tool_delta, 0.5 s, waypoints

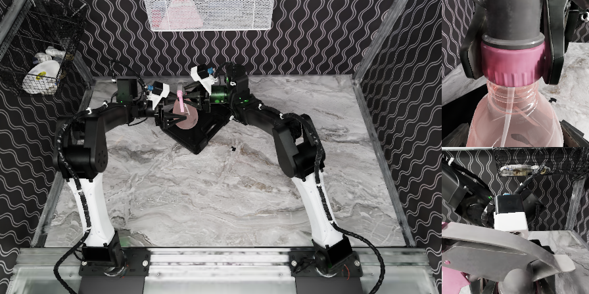R -136 646 576, -100 0 0, 0 1 100, 31. L -149 713 574, 98 15 12, 13 -1 -99, 78. Camera 852, -2 86 51, 100 2 0

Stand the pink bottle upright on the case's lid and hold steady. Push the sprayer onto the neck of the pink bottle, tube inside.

R496496512498501502488 L500500500500500500488
